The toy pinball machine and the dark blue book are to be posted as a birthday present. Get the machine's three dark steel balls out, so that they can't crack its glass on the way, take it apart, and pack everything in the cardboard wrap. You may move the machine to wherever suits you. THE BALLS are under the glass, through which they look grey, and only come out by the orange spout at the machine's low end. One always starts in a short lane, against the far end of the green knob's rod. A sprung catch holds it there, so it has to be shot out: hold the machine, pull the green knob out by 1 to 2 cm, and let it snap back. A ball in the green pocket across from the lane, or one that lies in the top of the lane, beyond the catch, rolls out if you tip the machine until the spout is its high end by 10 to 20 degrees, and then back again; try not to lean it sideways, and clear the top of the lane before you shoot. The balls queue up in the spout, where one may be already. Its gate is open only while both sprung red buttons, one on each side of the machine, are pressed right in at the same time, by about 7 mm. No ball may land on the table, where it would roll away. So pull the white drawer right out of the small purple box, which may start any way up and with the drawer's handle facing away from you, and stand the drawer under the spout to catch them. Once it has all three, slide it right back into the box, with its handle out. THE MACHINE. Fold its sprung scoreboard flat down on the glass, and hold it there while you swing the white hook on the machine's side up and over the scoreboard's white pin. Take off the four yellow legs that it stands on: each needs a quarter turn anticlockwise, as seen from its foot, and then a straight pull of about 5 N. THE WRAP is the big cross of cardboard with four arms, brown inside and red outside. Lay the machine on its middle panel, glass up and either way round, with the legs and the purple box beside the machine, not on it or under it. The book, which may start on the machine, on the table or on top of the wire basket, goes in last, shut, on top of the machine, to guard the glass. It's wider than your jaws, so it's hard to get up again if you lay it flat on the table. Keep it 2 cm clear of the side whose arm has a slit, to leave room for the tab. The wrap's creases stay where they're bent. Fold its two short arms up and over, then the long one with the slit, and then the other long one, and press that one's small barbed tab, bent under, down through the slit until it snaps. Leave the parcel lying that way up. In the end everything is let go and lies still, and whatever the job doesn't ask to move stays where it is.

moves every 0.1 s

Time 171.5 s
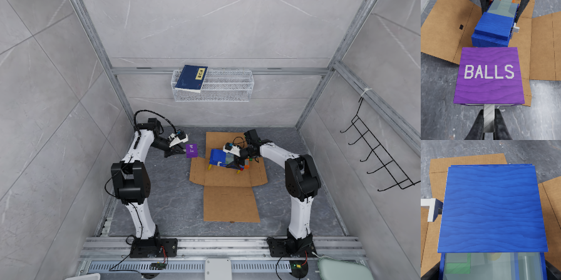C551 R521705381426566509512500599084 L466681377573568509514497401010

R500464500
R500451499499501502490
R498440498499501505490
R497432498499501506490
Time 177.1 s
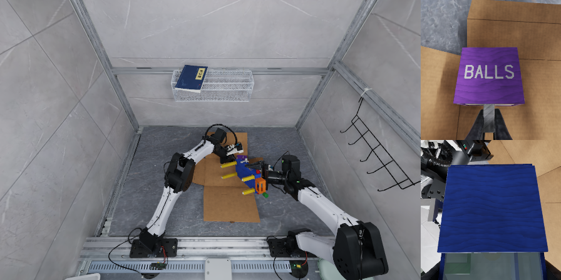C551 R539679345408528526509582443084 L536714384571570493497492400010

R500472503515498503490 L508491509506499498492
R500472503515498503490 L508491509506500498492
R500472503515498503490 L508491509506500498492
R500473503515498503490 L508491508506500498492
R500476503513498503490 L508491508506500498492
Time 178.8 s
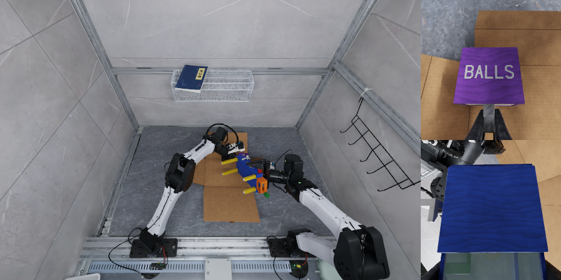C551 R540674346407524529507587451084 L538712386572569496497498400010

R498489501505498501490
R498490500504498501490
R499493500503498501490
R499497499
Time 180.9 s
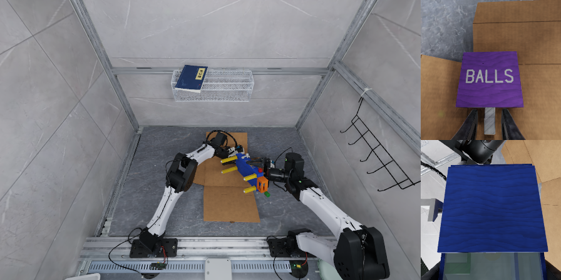C551 R539671346407522528507589455084 L540719387577564498497501400026

L496507494497501499500
L496507494497501499500
L488495494497501499500
L480484494496501499500
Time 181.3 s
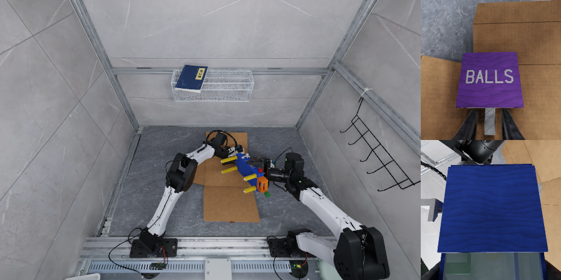C551 R539671346407522528507589455084 L540719387577564498496501400026

L469470497500501498500
L462455500504502497500
L458443503513503493500
L458438506520505489500
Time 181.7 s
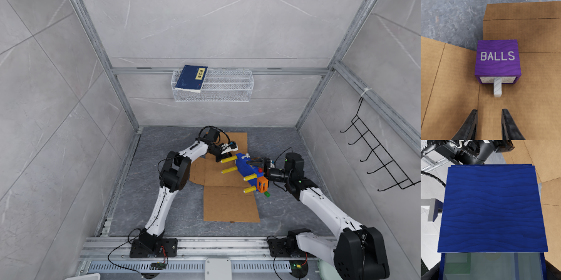C551 R539671346407522528507589455084 L529711389578563501498504400026

L457444504525506488529
L458449506528507487529
L459453503530507488516
L460451500531507488500
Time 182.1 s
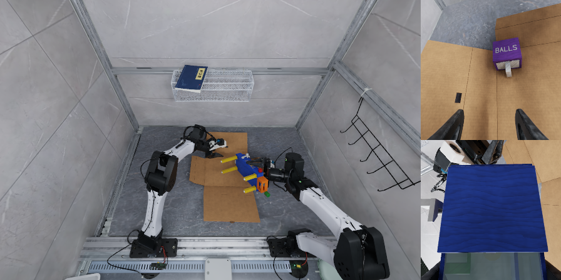C551 R539671346407522528507589455084 L515700392584554512497526403055

L463450493532507488500
L465449488534507488500
L470451478534507489500
L474454472535506490500
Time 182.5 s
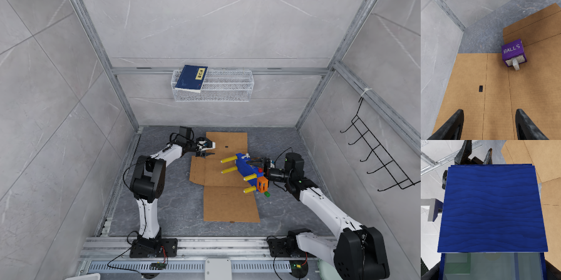C551 R539671346407522528507589455084 L505691391588543521498548412055

L483458464533505491500
L489461459532505491500
L493466465528504493500
L499470464525503494500
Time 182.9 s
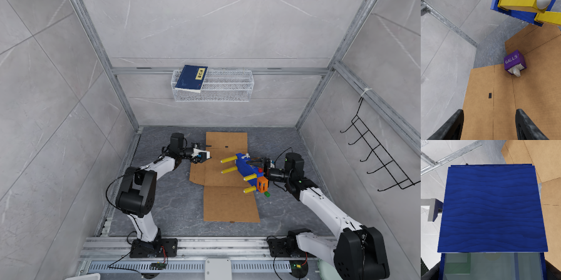C551 R539671346407522528507589455084 L500682379592528528500570429055

L503474462524502495500
L503479458521501495500
L504482466518501496500
L503483475515499497500
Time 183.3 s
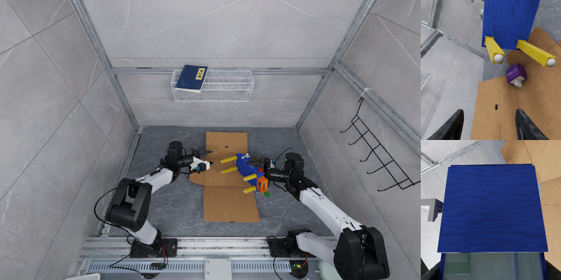C551 R539672346407522528507589454084 L502678367594519529501581442055

L502487481512497497500
L502492480510497498500
L501493482508497498500
L500494486507497498500
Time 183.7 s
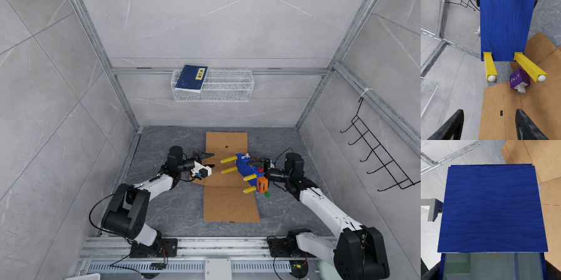C551 R539672346407522528507589454084 L504676362594515530502586449055

L499494488506497499500
L498496488505497499500
L498496488504497499500
L498497488504497499500
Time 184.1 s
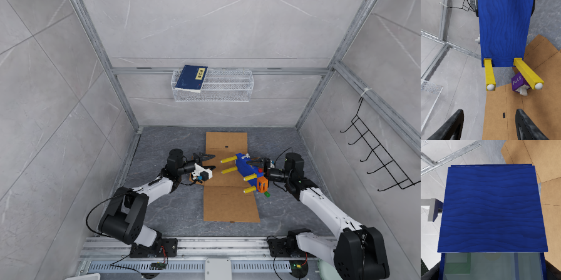C551 R539672346407522528507589454084 L505675359594514531503588452055

L498498490504497499500
L497498492503497499500
L496499495502497499500
L495498496502497499500
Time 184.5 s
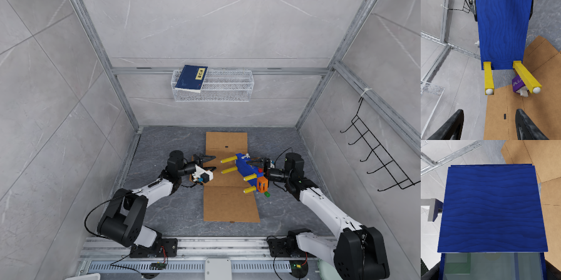C551 R539672346407522528507589454084 L505674358594513532503589454055

L496499496
L496500496
L496500495
L495500495
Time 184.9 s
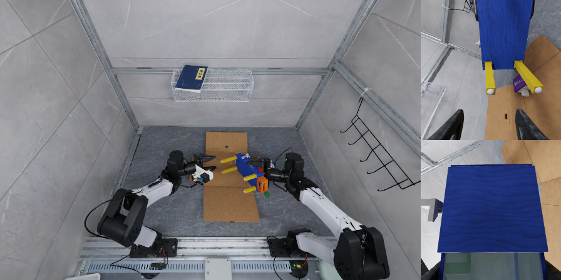C551 R539672346407522528507589454084 L505674358594513532504589455055

L496500495
L496500495
L496500496
L495500496
L496500495
L496500495
L495500496
L495500495
L496500495
L496500495
L496499496
L495499496
L496500495
L496500495
L495500496
L495499496
L496499495
L496499495
L495500496
L495500496
L496500496
L496500495
L496500496
L495500496
L495500496
L496500496
L496500495
L496500496
L495500496
L495500496
L496500496
L496500496
L496500495
L496500495
L495500496
L495500496
L496500495
L496500496
L495500496
L495500496
L496500495
L496500496
L496500496
L496500495
L496500496
L495500496
L495500496
L496500495
L496500496
L496500496
L496500495
L495500496
L495500496
L496500496
L496500495
L496500495
L495500496
L495500496
L496500496
L496500496
L495500496
L495500496
L496500496
L496500495
L496500495
L495500496
L495500496
L496500495
L496500495
L495500496
L495500496
L496500496
L496500495
L496500496
L495500496
L495500496
L496500496
L495500496
L495500496
L495500496
L496500495
L496500495
L496499497
L497499498
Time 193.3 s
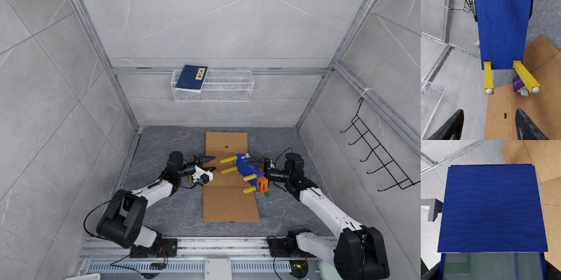C551 R539672346407522528507589454084 L505674357594512532504589455055

L497499498
L497499498
L497499498
L497499498
L497499498
L497499498
L498500499
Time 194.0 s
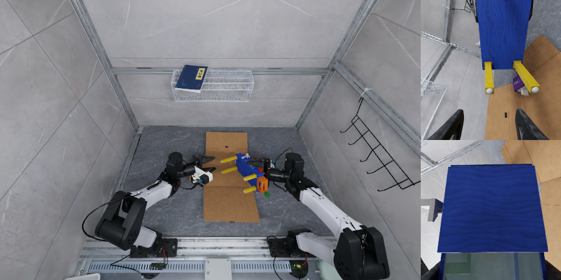C551 R539672346407522528507589454084 L504674356594512533505589455055

hold
hold
hold
L508502504499500497500
L516503507499500494500
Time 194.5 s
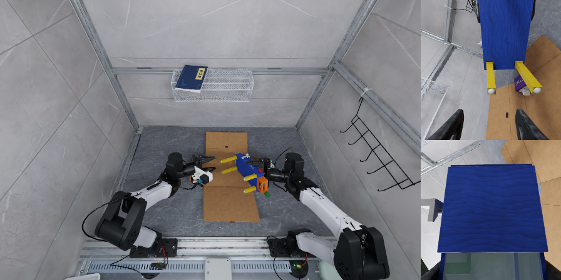C551 R539672346407522528507589454084 L505673357594510534506589456055

L524504510499500494500
L527505513498500494500
L527498515500499496500
L528491517502498496500
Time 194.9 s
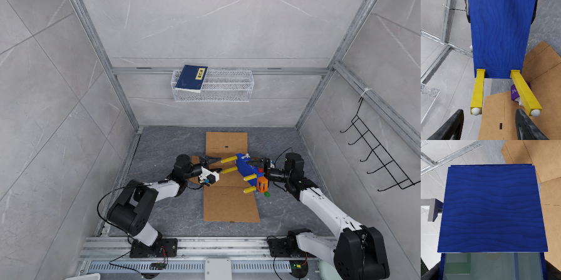C551 R539672346407522528507589454084 L512678358594509532508587452055

L519489515503498497500
L511493511502498498500
L504497509501499499460
L503498508501499499460
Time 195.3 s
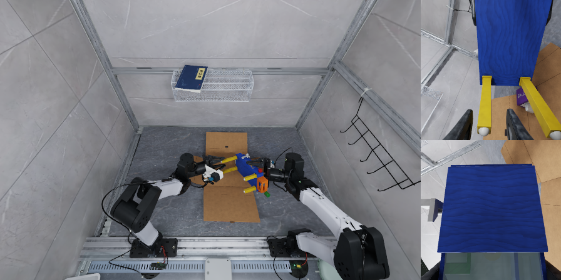C551 R539672346407522528507589454084 L516676360594506533511588454026

L503498507501500500464
L503499506501500500484
L504501505500500500490
L504501505500500500490
L503501506500500500490
L504501505478500493490
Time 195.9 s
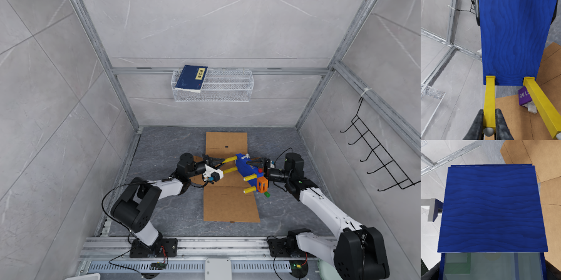C551 R539672346407522528507588454084 L516675360594505534512588454012

L504501505457500485490
L504501505439499479490
L504501505430499475490
L503500505425499473490
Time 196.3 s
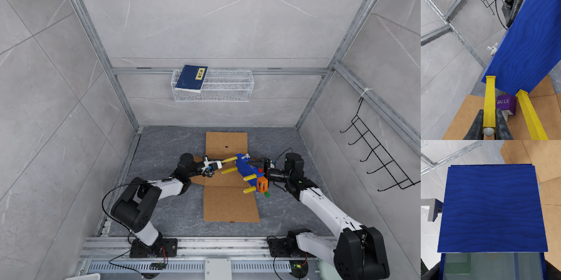C551 R539672346407522528507588454084 L516675360594506533526549417012

L503500505421499472490
L503500506419499471490
L503500506418499471490
L494500502442499479490
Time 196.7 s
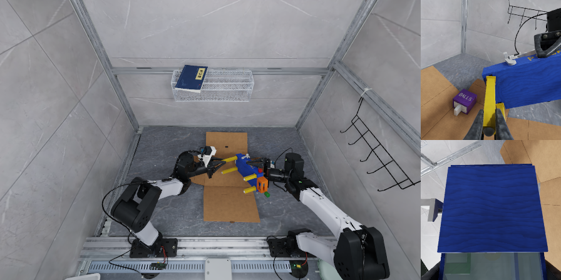C551 R539672346407523528507588454084 L517675359595505532532480407012

L485499499465500488490
L477500494483500494490
L470500492492500497490
R502500503 L472510506500503503490
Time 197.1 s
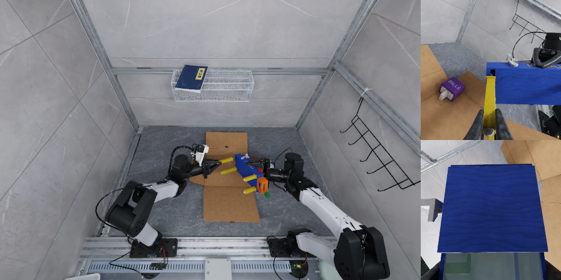C551 R539671345406522526508589454084 L511674357595504532529451418012

R502501503 L479518520506507507490
R502501502 L489521521508511508490
R501502502 L495526525510514510490
R501502502 L497528525513516512490
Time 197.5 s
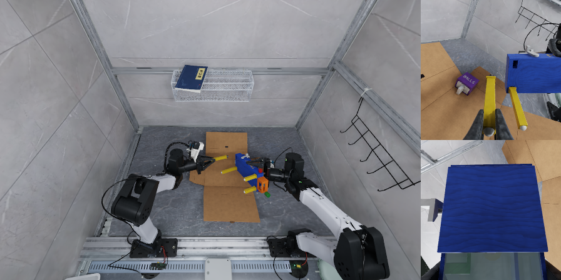C551 R539671346406521527507589455084 L504680366596509527529456415012

R501502501 L498525523513515511490
R501502501 L500529523513516512490
R501502501 L502534522513517512490
R501502501 L503532520511516511490
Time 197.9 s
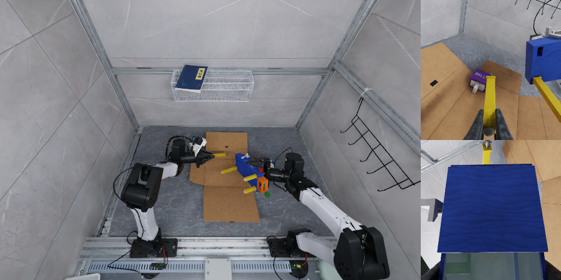C551 R539671346406521527507589455084 L504686375597516519523469408012

R501502501 L505536519510516511490
R501502501 L508538518510517512490
R501502501 L508534516509515511490
L511536514508515511490
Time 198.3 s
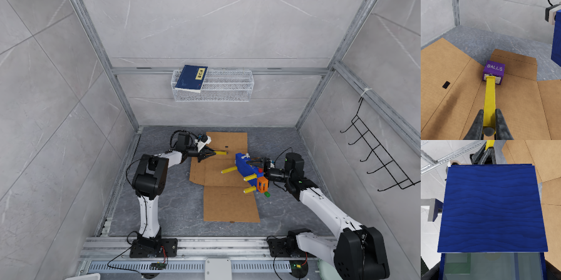C551 R539671346406521528507589455084 L506695386596527509514485402012

L514537511507516511490
L516536513507515510490
L515537506505513509490
L512536499502511508490
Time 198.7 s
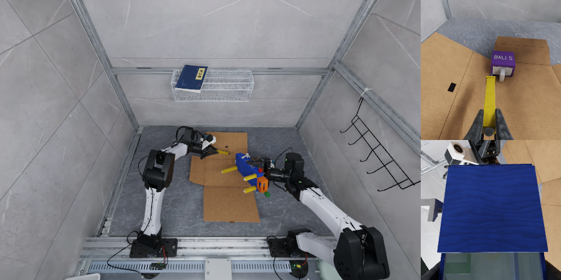C551 R539671346406522528507589455084 L511703392594535502503495400012

L508533498501508506490
L506527499500507505490
L505522498500506504490
L504519497499505502490
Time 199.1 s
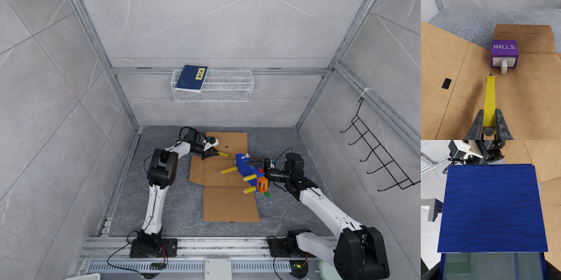C551 R539672346407522528507589454084 L512709394592539499499498400012

L503518495499504501490
L502519495498503501490
L502521495497503501490
L502522495497503500490
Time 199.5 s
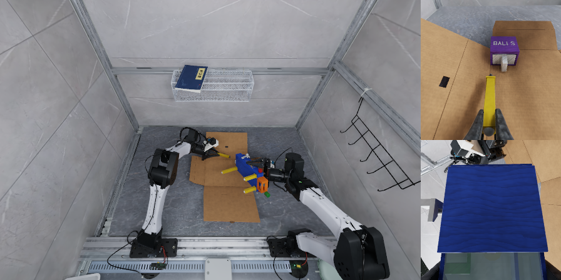C551 R539672346407522528507589454084 L512711394592540498498498400012

L502520495498503500490
L503516495498503500490
L502513495
L502512495498503500490
L502512495498502500490
L502513495498502500490
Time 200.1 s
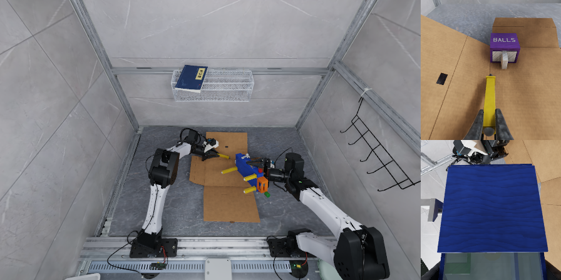C551 R539672346407522528507589454084 L513712394592540498498499400012

L502512495498502500490
L502513494497503500490
L502513493497503500490
L502513493497503500490
L502513493497503500490
L502513493497503500490
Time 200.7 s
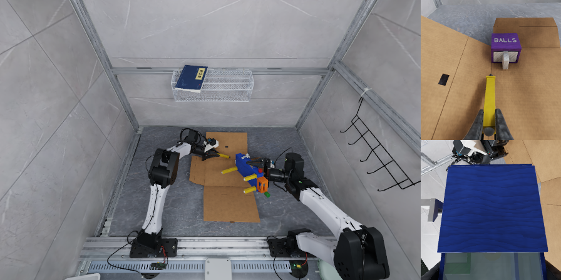C551 R539672346407522528507589454084 L513712394592540498498500400012

L502513493497503500490
L502512494496502500490
L501507495497502500490
L501501497
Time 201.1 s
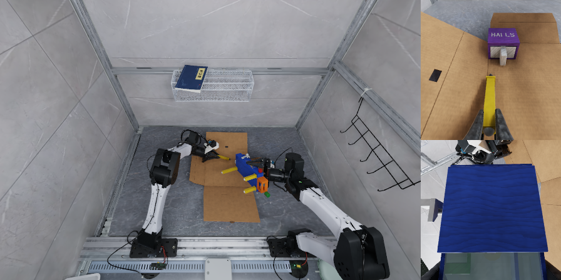C551 R539672346407522528507589454084 L513715393591540497497499400012

L501501497
L500501498
L501501497
L501500497
L501501497
L501501497
L501501498
L501501498
L501500498
L501501497
L500504498
L500507498497502499490
L500507498497502499490
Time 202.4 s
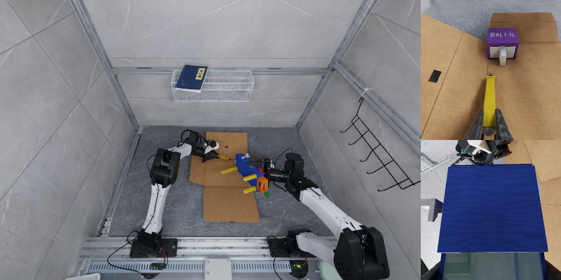C551 R539672346407522528507589454084 L513715393591540496496499400012

L500506497497501500490
L499506497497500501516
L498506497497500501516
L499506497497500501513
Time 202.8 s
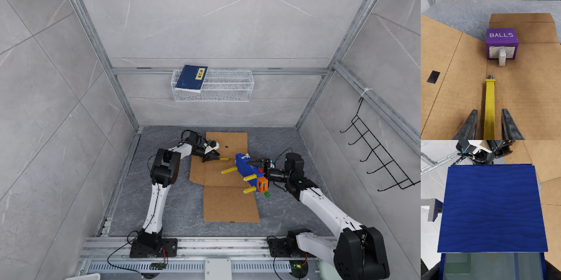C551 R539672346407522528507589454084 L513716393592539495495499400026

L499505498
L499504498
L499503498
L490494499
L481485499
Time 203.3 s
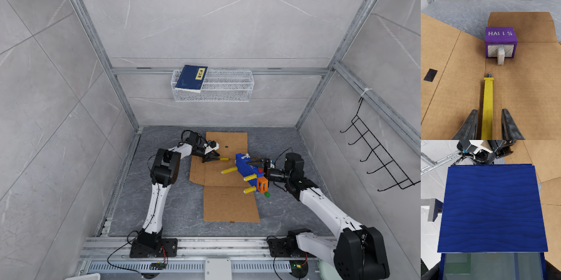C551 R539672346407522528507589454084 L513717392591540494495497400026

L472475495502499500500
L467463492508499498500
L469457483516498496500
L475454475523499495500
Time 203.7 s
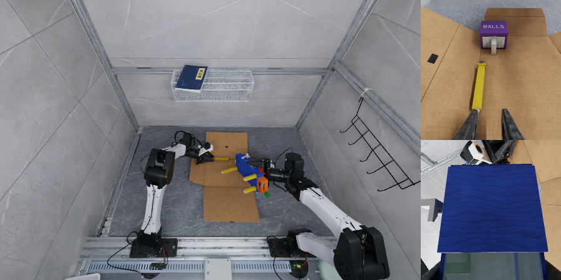C551 R539672346407522528507589454084 L503714387591541497497500400026

L484457472528499494529
L489460476532499493529
L492463479534499493515
L494463482535498494500
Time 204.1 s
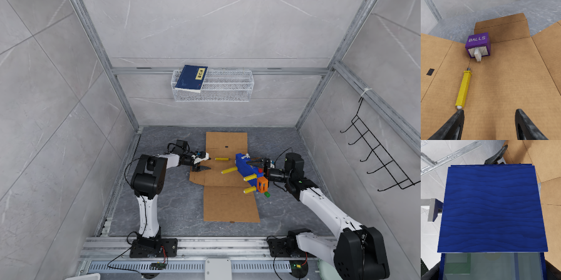C551 R539672346407522528507589454084 L500708376592538505498518402055

L497462483536497494500
L498462483536497494500
L501462483536496494500
L504462482534496494500
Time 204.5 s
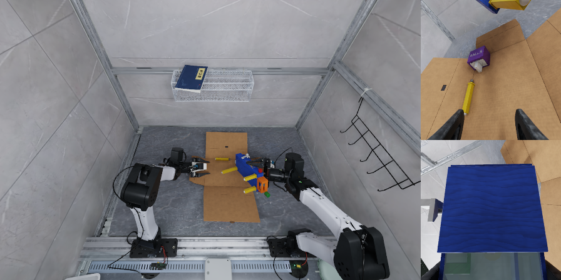C551 R539672346407522528507589454084 L498703367594531515500545411055

L507462481534495494500
L508461482534495494500
L509462483532494494500
L509464487529494494500
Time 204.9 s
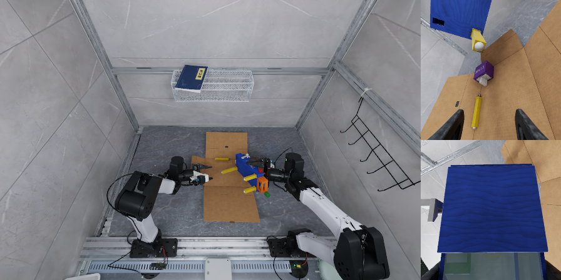C551 R539672346407522528507589454084 L502698356595521523502569427055

L507466491526494494500
L505469495523494494500
L504471496520494495500
L503473497517495495500
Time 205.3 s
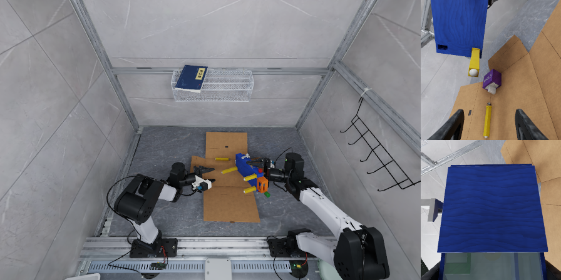C551 R539672346407522528507589454084 L505695352595515528505579439055

L502474498515495495500
L501477498514495496500
L501478497513495496500
L502478496513496496500
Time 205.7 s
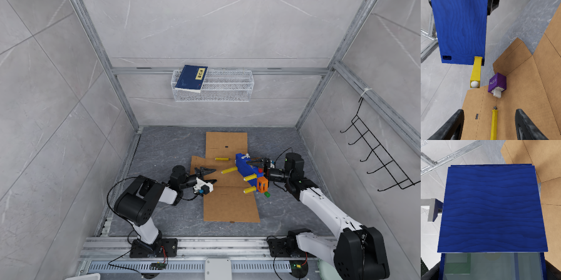C551 R539672346407522528507589454084 L506693351595512530507583445055

L501479498512496496500
L499481501510496496500
L497482502508496496500
L497483503506497497500
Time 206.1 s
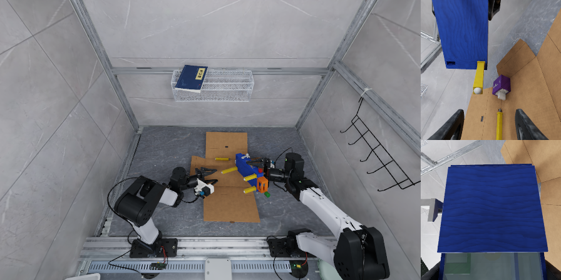C551 R539672346407522528507589454084 L507692350595509531508586450055

L497485502505497497500
L497485502505497497500
L497486502505497497500
L497486502505497497500
L497485502505497497500
L497486502505497497500
L497486502505497497500
L497486502505498497500
L497486501504498497500
L497486501504498497500
L497486501504498497500
L497486501504498497500
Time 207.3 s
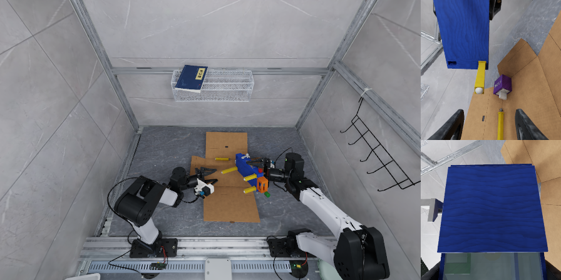C551 R539672346407522528507589454084 L507691350595509531508587451055

L497486501504498497500
L497488502504498498500
L498492502503498498500
L499496502
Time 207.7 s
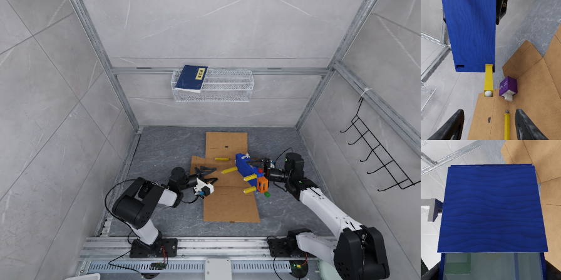C551 R539672346407522528507589454084 L507688350595506532510588454055

L499499501
hold
hold
hold
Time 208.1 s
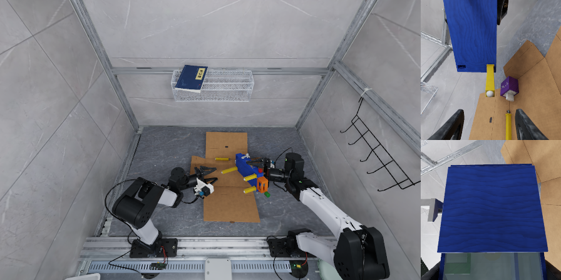C551 R539672346407522528507589454084 L507688350594505533511589455055

L499501502
hold
L508501505
L517502508
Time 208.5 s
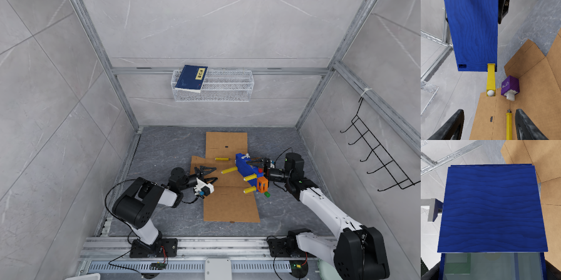C551 R539672346407522528507589454084 L507688350594505533511589455055

L525502511
L529502515499498500500
L528501517
L528502517
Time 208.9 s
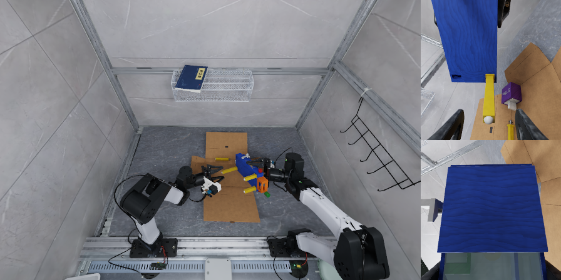C551 R539672346407522528507589454084 L515688352594505532511589456055

L519503514
L510504511497498501500
L504505508497499501460
L503505506497499501460
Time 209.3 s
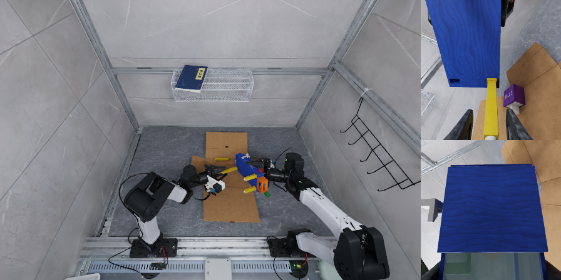C551 R539672346407522528507589454084 L519687354594504534512589456026

L503505506497500501465
L503505506497500501485
L503505506498500501490
L504504505498500501490
L504504505498500501490
L504504505476499493490
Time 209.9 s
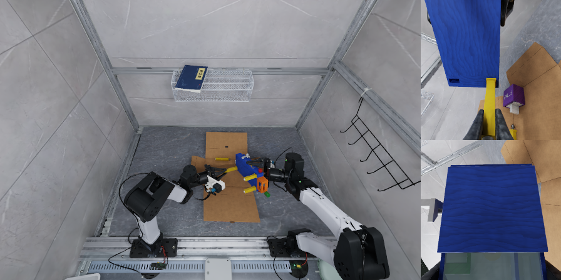C551 R539672346407522528507589455084 L519688354594504534512588455012

L503504506455499486490
L503504506437499479490
L503504506427499475490
L503503505422499473490
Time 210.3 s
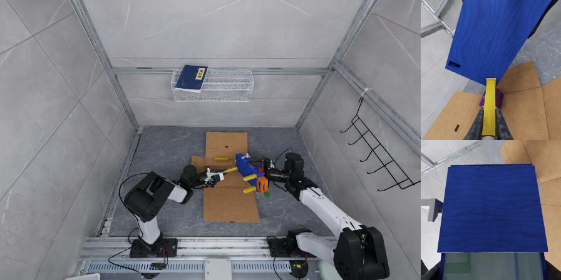C551 R539672346407523528508588454084 L519688353594505533526551418012

L504501505420498472490
R500498500 L504501505418498471490
R500497500 L503500505418498470490
R500497500 L493500503441498479490
